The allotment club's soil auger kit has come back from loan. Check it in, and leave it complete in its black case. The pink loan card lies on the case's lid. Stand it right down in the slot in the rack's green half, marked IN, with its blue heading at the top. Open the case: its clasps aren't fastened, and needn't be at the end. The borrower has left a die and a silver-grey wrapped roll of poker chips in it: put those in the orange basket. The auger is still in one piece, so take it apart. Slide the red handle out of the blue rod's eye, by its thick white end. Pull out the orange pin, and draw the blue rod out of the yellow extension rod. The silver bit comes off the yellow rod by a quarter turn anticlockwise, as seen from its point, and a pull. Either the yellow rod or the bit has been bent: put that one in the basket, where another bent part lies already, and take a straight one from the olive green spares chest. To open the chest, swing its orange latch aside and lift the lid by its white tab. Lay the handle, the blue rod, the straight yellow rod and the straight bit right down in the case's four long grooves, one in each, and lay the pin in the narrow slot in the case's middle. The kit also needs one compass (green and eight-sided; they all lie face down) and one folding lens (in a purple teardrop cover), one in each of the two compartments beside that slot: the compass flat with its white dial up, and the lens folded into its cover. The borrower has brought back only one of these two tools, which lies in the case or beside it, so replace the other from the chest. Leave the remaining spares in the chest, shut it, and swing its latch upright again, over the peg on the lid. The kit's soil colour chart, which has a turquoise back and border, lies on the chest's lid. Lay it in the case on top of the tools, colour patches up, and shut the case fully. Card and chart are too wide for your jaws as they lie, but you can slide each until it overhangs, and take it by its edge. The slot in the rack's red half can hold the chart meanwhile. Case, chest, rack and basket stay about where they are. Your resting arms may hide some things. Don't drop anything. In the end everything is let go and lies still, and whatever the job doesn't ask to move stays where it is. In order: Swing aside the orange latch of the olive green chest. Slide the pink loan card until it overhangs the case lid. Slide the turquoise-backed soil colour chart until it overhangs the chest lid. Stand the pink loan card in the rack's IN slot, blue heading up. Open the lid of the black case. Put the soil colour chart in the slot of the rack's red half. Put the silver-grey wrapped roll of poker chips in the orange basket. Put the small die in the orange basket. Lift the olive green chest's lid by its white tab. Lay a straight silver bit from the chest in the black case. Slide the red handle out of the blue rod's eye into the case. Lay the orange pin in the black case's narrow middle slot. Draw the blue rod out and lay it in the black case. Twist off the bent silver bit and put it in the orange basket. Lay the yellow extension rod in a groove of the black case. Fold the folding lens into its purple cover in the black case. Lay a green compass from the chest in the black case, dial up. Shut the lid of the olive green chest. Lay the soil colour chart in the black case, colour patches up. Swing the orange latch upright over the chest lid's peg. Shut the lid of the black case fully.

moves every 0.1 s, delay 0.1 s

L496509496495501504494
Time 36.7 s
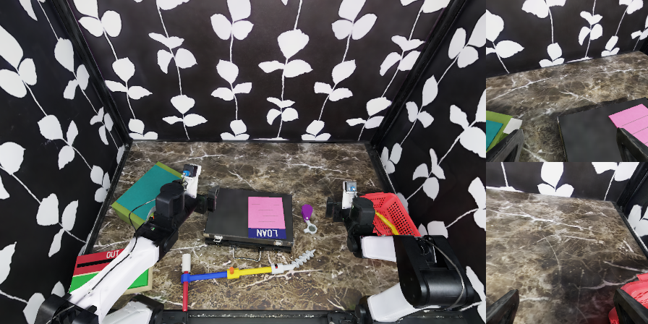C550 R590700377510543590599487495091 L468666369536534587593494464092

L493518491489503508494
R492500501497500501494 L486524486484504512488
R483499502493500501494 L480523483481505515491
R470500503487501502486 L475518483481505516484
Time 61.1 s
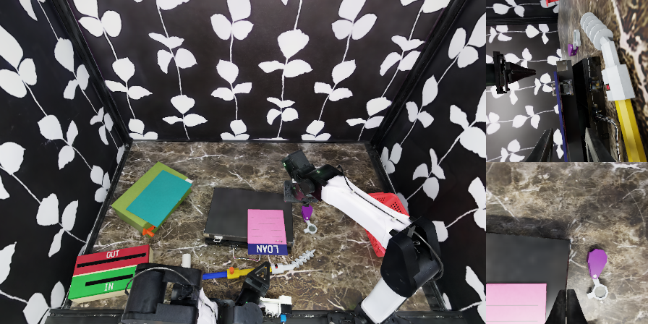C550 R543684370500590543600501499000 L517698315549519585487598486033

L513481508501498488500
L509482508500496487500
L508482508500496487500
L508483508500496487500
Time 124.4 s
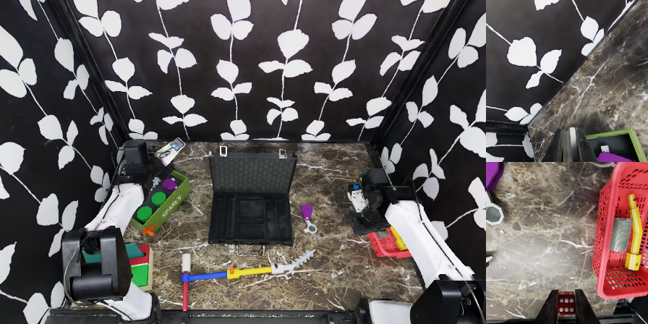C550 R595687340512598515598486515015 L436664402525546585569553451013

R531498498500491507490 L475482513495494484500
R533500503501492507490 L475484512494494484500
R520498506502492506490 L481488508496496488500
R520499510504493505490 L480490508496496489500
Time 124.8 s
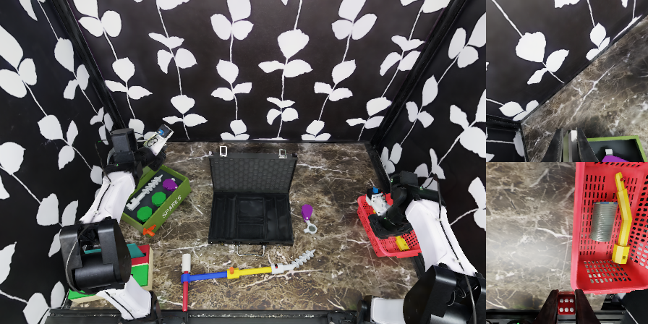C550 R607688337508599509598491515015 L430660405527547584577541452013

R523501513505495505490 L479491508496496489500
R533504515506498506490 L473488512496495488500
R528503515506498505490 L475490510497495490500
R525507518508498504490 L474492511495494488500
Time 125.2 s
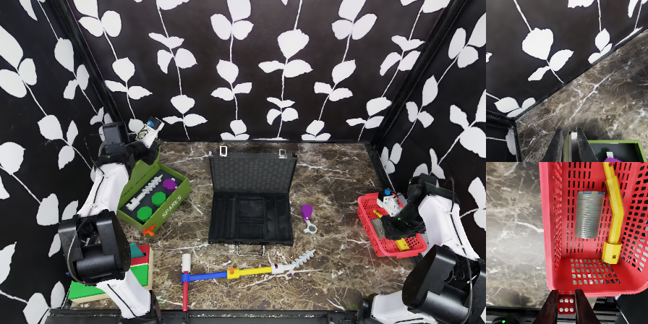C550 R616692337503600505599496515015 L425657409530548582583530453013

R524512520509499502490 L472494511493494485500
R522512519508500502490 L473495511493494486500
R515520516508500501490 L469497512491493484500
R507525514508500501490 L469500512489493482500
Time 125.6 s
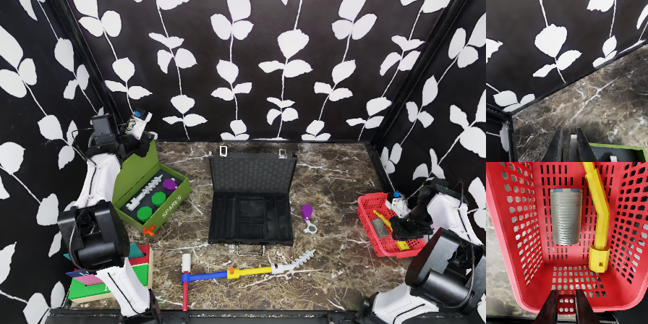C550 R624697338501600504599498512015 L419656413532549581588515456013

R502520512508499501490 L474501509491495486500
R500522510507499501490 L476504505491495487500
R500520512507499501490 L481506502491496487500
R499521511507499501490 L480507503491496488500
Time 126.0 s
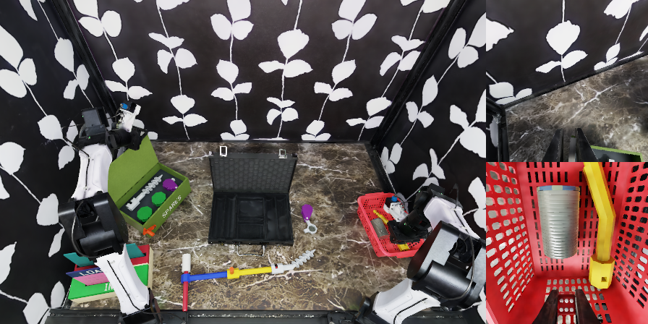C550 R626705339501600504599498511015 L413655418535552578592499460013

R499517510507499501490 L481507502492496490500
R499513510507499501490 L484507500494497492500
R499510510507499501490 L486506499495497494500
R498510510507499501490 L486506500496498495500
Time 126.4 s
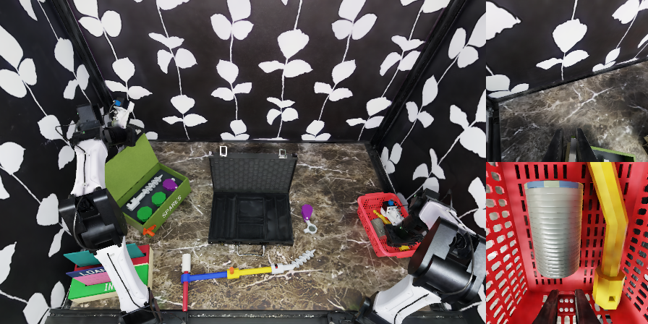C550 R626712339502600505599498511015 L409656420538553576592487463013

R497510508506499502490 L485506500496498496500
R497508507506499502490 L485506501497498497500
R497508508506499502490 L485506500497498497500
R497505507506499502490 L487505499498498498500
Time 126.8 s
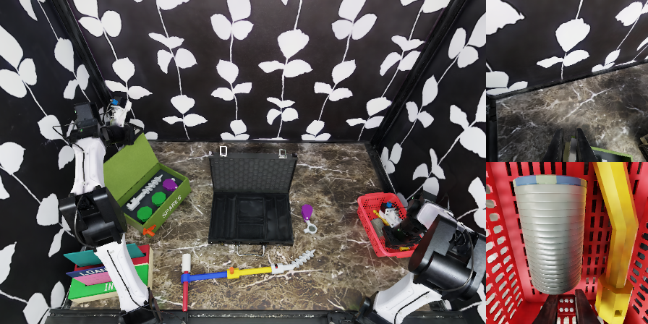C550 R626715339502600505599498511015 L408656421538554575592483465013

R496503506505499502490 L487504500499498500500
R495500505504499503490 L487503500
R495500505504499503490 L487503500
R495500505504499503490 L487503500
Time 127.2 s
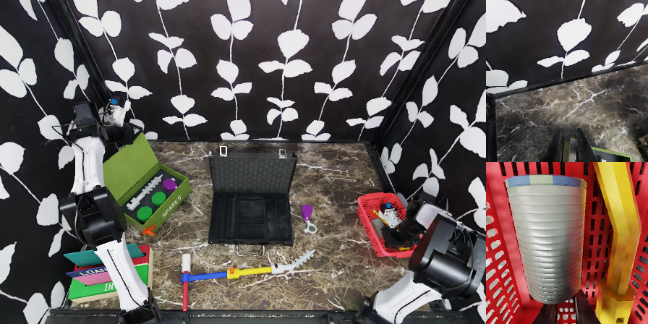C550 R626716339502600505599497511015 L407656421539554575592482465013

R495499505505499503490 L488503499
R495498505505499503490 L488503499
R495498505505499503490 L488503499
R496498505504499502490 L488503499
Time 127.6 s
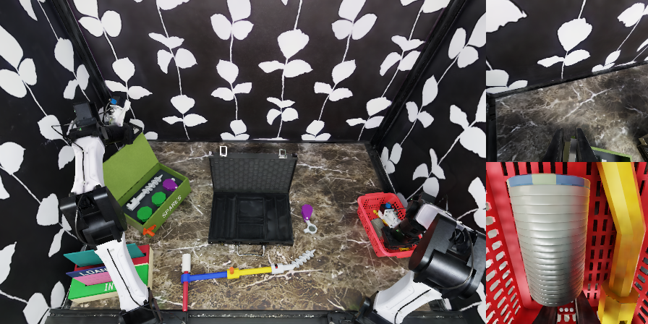C550 R625716339501600506599499511015 L407656421539554575592482466013

R498498504504499501490 L489503499
R499497503503499500490 L490503499
R500497502 L493502499
R501497502 L497501500
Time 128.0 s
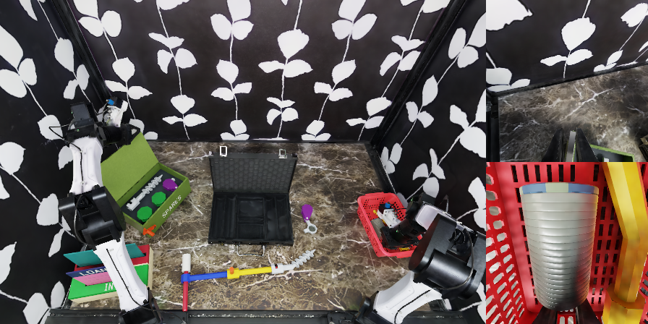C550 R624716340499600508599501512015 L404657421538554575593482467013

R501497501
hold
hold
hold
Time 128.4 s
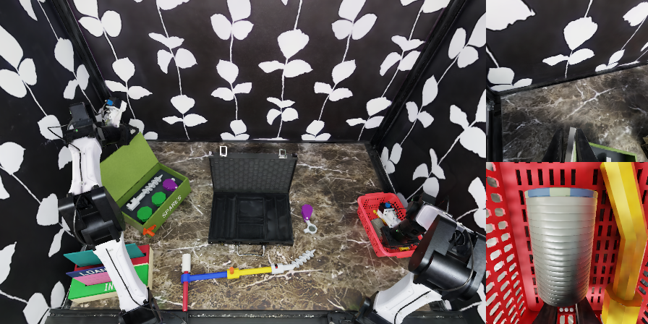C550 R624716340499600509599500512015 L404657421537554575593482467013

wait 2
R501500500500500500514 L501498501501500500509
R501500500500500500510 L500496501501500500509
R501492500500500499508 L500491501500501500510
R501484500 L501485500499502499505
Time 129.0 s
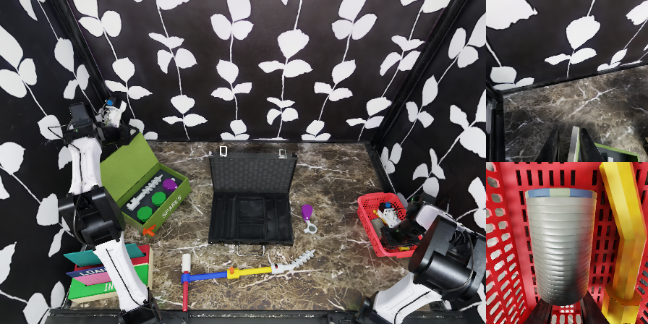C550 R624716340499600509599500512025 L403657421536555576593483468022

R498472496498500501500 L501476495498502499506
R496462493496500502500 L501471488496503500500
R492456490495499503500 L505479472494503503500
R487456487495498504500 L511492458492504506500
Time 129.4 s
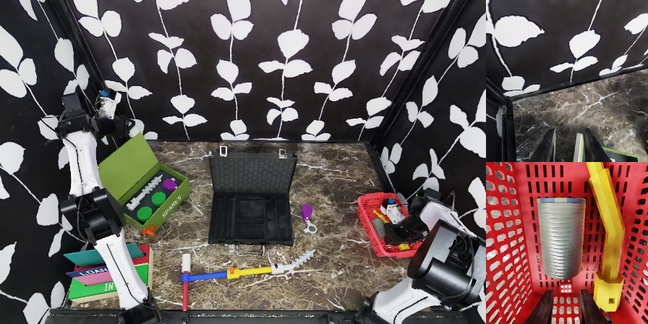C550 R625708341499599510599499512025 L400648422534554577594488468028

R484462485494498505500 L516506451489504506500
R476465485496494506504 L516501450492505509500
R469467487498491507500 L514494451495506513500
R463466489500488508500 L513497449495506515500
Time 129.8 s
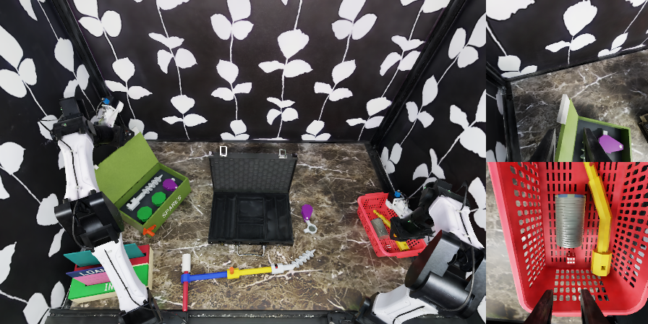C550 R622695338498600509599501514027 L402653410531565569594490467029

R458467493503485509500 L511506452494506516505
R455471495505484510500 L510515456494506517500
R456477496505484509500 L508516463494506515500
R454481496505484509505 L507520468495506517500
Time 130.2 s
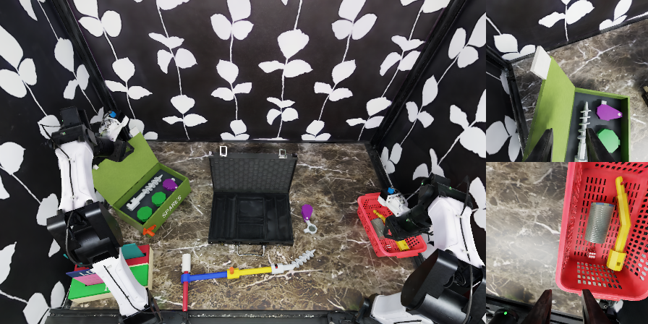C550 R609685336490599514595506530028 L403659395522577560593502463033

R452485496505483509505 L505521472496506519500
R456489495505485509500 L505519475497505517500
R458496493504486509500 L506520481498506516500
R459502492503487508500 L506522486499506515500
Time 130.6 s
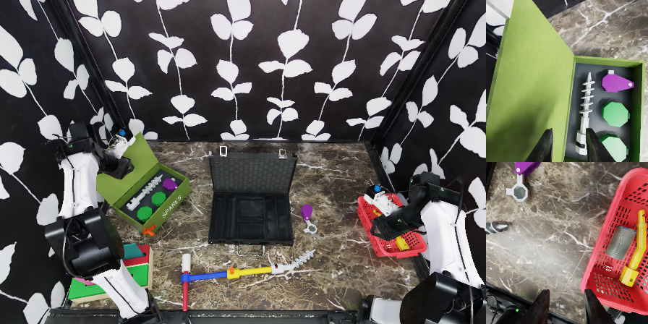C550 R599680336483597519590507544032 L402669387512584553591512460033

R460504493502487507500 L507526488499506515500
R462508495503488507500 L509527492498505512500
R467511497503490506500 L509522496499505509500
R471513498502492506500 L508517499501504507500
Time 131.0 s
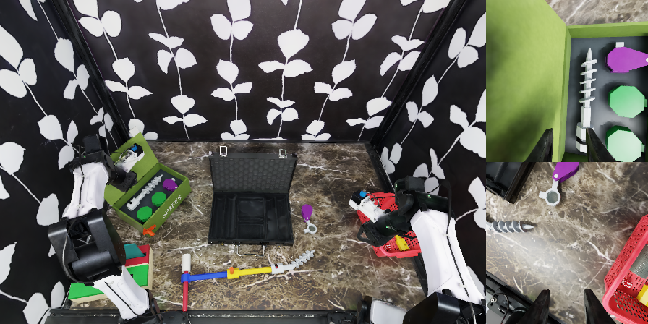C550 R586682333475595519581510557032 L402682383503589546586521454033

R476511500502493505500 L508514499501503505500
R482507502502496504500 L509510499501503503500
R485507502502497504500 L510507500501503502500
R486507501502497504500 L510507500501503501500
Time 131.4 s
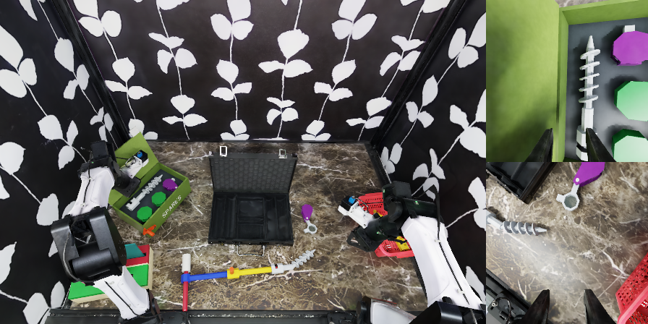C550 R581685332472594518577511563032 L402687382498589545585525453033

R487508500501497504500 L511509499
R487507500501498504500 L511510498499503500500
R488506501501498503500 L512510499499503500500
R488506501501498503500 L512511499498503499500
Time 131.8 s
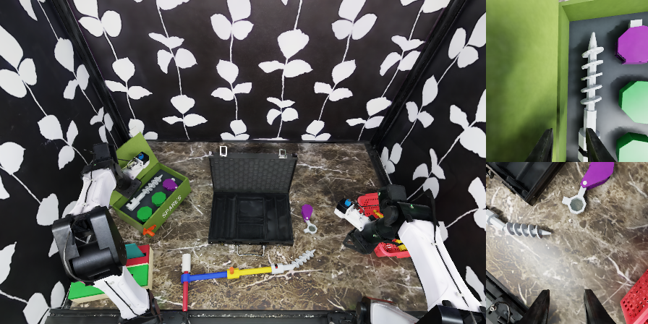C550 R578687332470593519575511565032 L401689383496589545584527453033

R490505501500498503500 L512511498498503499500
R493504500 L513510496498502497500
R495503499498500502500 L514508495498502496500
R495502499 L515506495498502496500
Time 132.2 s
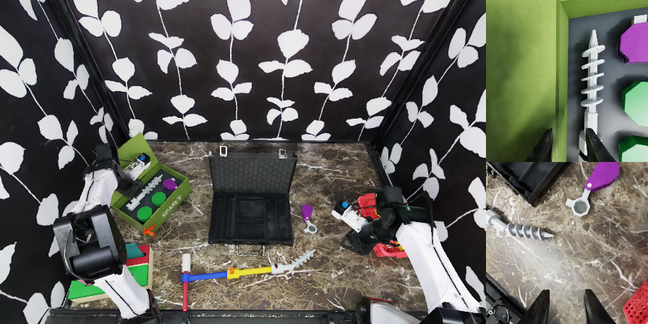C550 R577688331469593519574511566032 L401691383495589544583528452033

R495502499 L514505496499503496500
R495502499 L514505496499503497500
R495502499 L514505496499502497500
R495502499 L514505496499502496500
R496502499 L512502497499502497500
R497502499 L508498499500501497500
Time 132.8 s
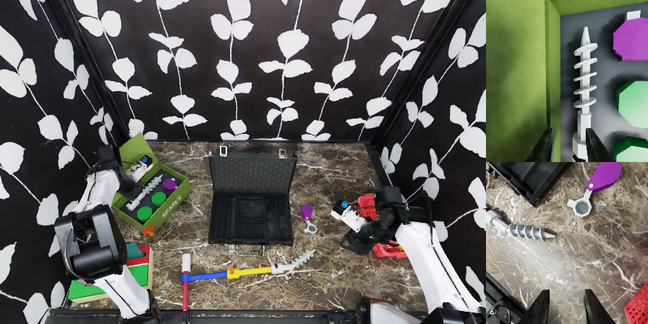C550 R576688331468593519574512566032 L404693382497590543583526450033

R498502499 L505497499
L504498499
L502498498
L501498499
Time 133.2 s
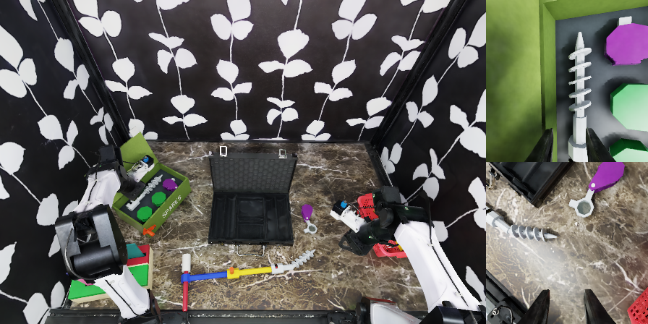C550 R576689331467593518574513566032 L405693382499590543583525450033

L500498499
L500497499
L500497500
L500497501
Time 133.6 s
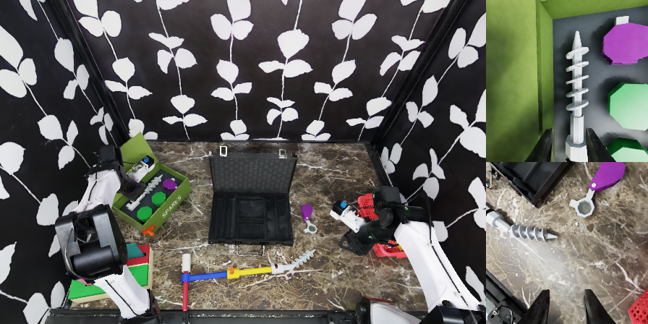C550 R575689331467593517574514566032 L405693381500591542583524450033

L499497501
L499497501
L499497501
L499497501
L499498501
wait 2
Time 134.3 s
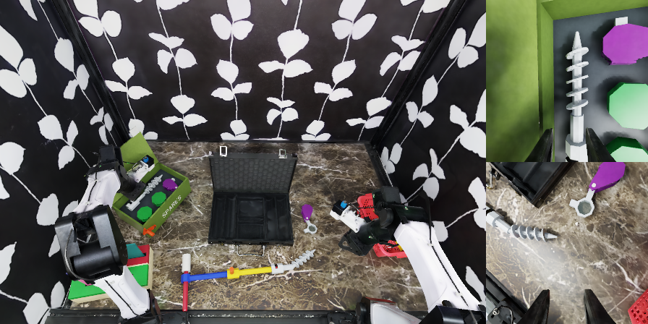C550 R575689331467593517574514566032 L405692381500591543583524450033

hold
L499504505504501502500
L499510509507503503500
L499518508508503503500
L500522507508503502500
L500518507507503502500
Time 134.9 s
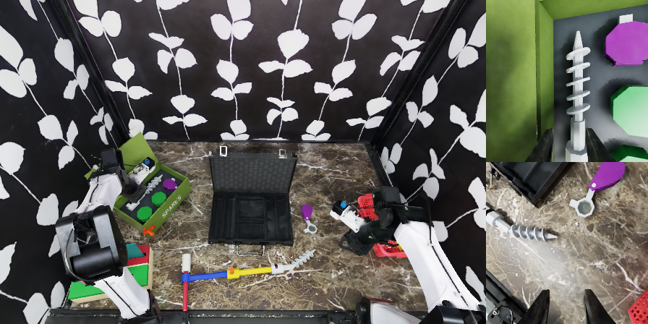C550 R575689331467593517574514566032 L405697382499589546582527450033

L499513507506503502500
L498509507506503502500
L499510505504502501500
L499510502503502501500
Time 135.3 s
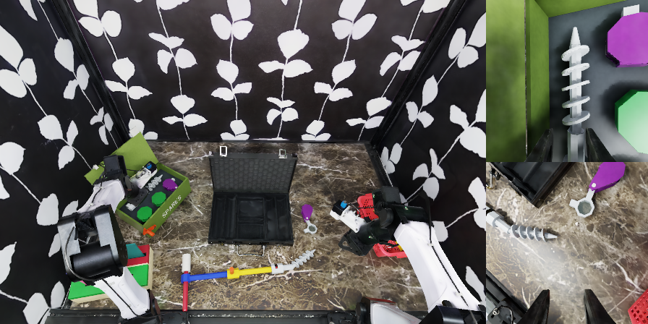C550 R575689331467593517574514566032 L405700383498587550581530450033

L499511501501501500500
L500512499
L500513498
L500513496498501500500
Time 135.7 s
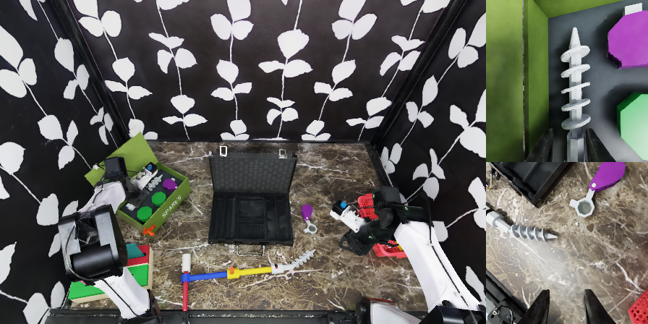C550 R575689331467593517574514566032 L405701383498586551581531451033

L500512496
L500510497
L500510497
L500510497
L499510497
L499510497
L500510497
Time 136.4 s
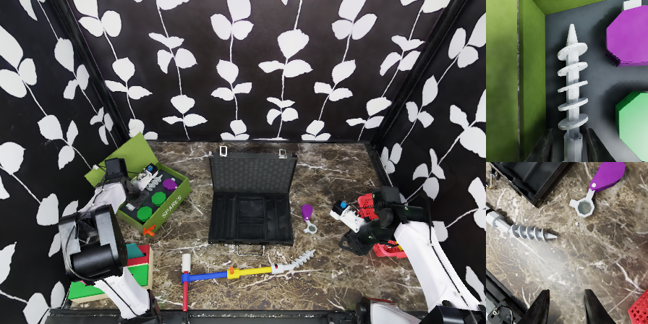C550 R575689331467593517574514566032 L405702383498586551581531450033

L500509498498500499467
L500507499499500499467
L499505500499500500484
L500505501499500500484
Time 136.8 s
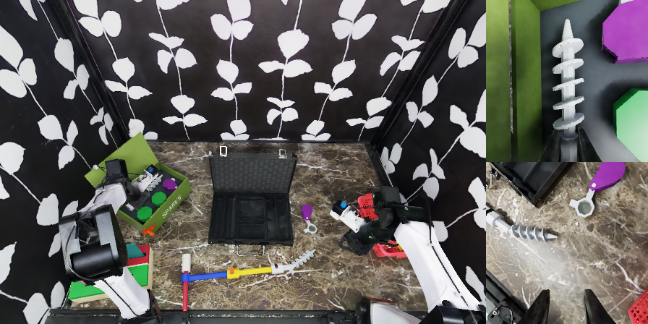C550 R575689331467593517574514566032 L406703382498586550581531450017

L500505500499500499484
L500505499
L500505499
L501505500
L501505499
L501504499
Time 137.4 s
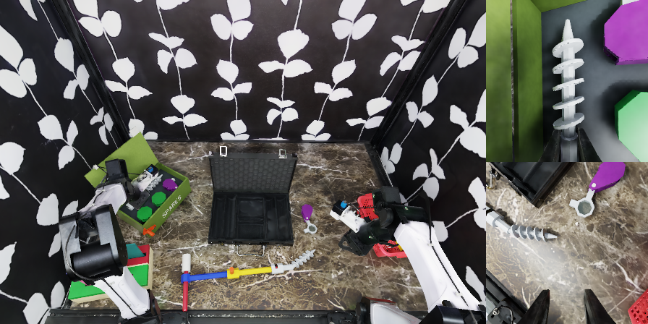C550 R575689331467593517574514566032 L406703383498586551581531450017

L501504499
L501504499
L501504499
L502504499
L502504499
L501504499
L501504498
L501504498
L501499499
L501494499
L502483497497501499490
L503473493495500498490
L510460484496499498490
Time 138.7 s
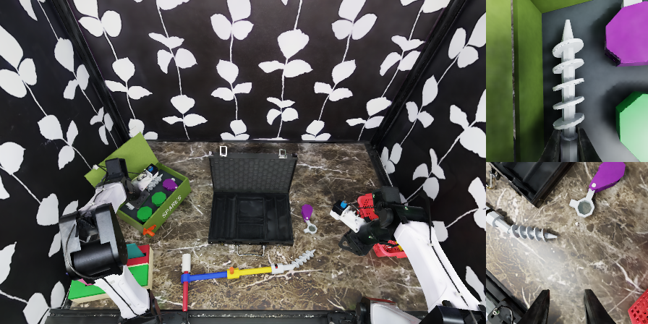C550 R575689331467593517574514566032 L406702382500588548581528449017

L516448477498498498490
L523449469500495498490
L529450467503492499490
L530459467504490499490
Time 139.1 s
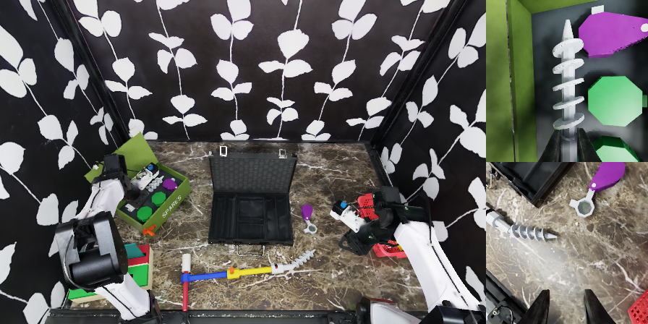C550 R575689331467593517574514566032 L412692376501589546582525449017

L530473463501487498490
L529480464500486497490
L529480465501485498490
L517481476502487499490
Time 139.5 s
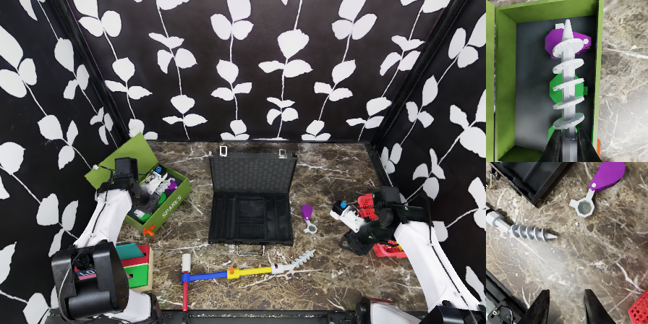C550 R575689331467593517574514566032 L424688365501590544587521455017

L519481479503487499490
L522483481503486499490
L529485477503485499490
L535484479504484498490
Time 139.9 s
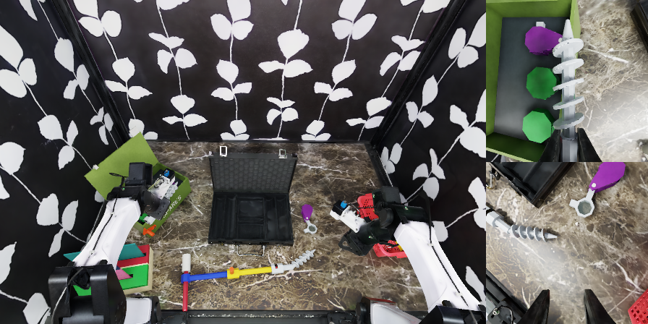C550 R575689331467593517574514566032 L434687360500590543590519460017

L533484482505482498490
L531486485506480498490
L530488487506481497490
L529488488506482497490
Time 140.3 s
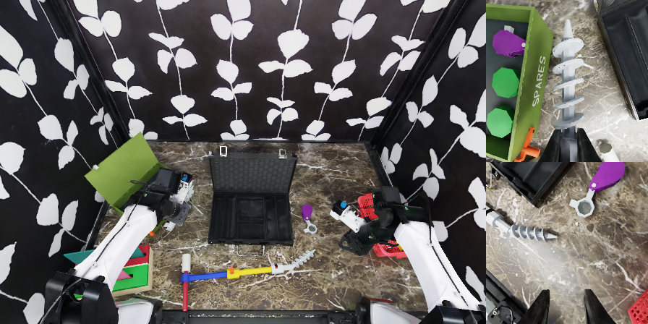C550 R575689331467593517574514566032 L448686355500590543593516467017

L529488490506484497490
L519488494506486498490
L520489497505487498490
L524489499505487498490
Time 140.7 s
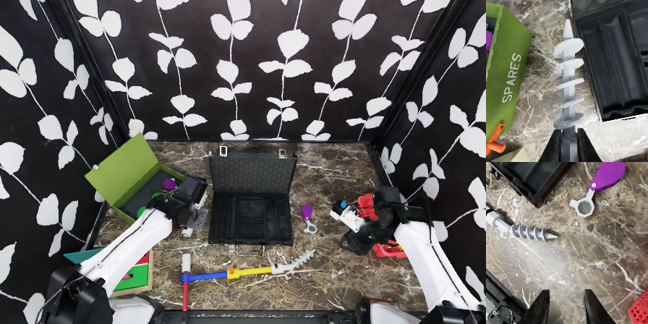C550 R575689331467593517574514566032 L460687351500590543596513474017

L532487500506488498490
L527484502507490497490
L526483504507489497490
L527484505507489497490
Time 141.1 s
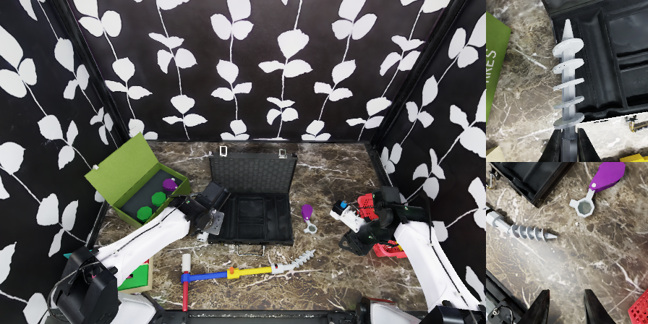C550 R575689331467593517574514566032 L471690349500591541597511477017

L534486505507490497490
L527486504507491497490
L526486505507491497490
L529486507507490497490
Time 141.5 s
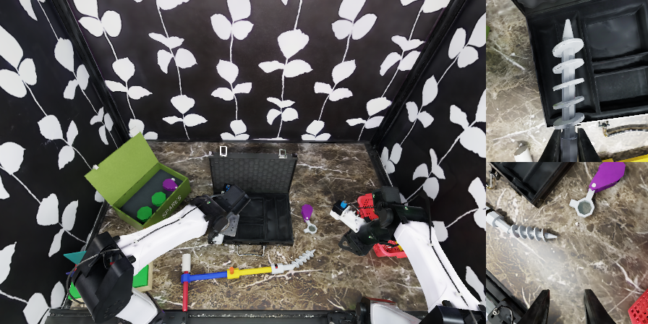C550 R575689331467593517574514566032 L483692347500592540598508482017

L536487508507491497490
L528487506506492498490
L526488508506492498490
L527488511506491498490
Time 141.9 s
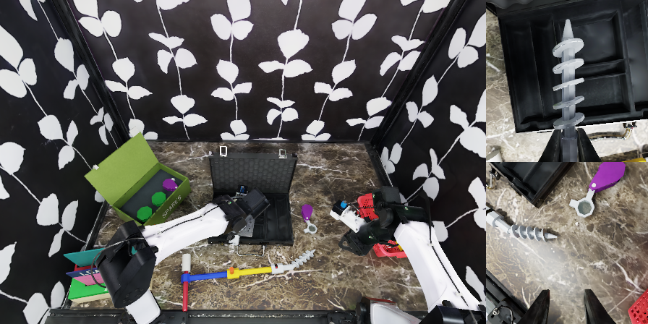C550 R575689331467593517574514566032 L496694348500592540599506485017

L534490512506492498490
L526489510506493498490
L524490511506493499490
L526491514506493499490
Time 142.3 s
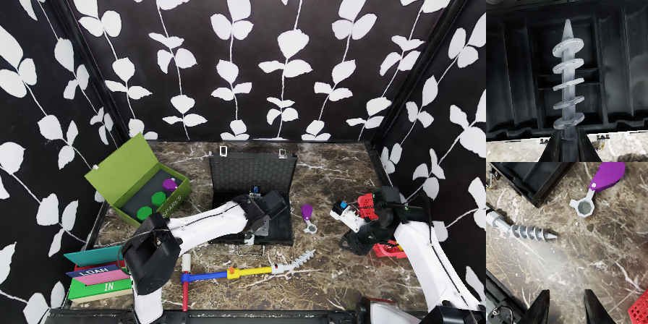C550 R575689331467593517574514566032 L507697349501592539599504489017

L534492517506493499490
L524491513506494499490
L522492513505494500490
L523492516505494500490
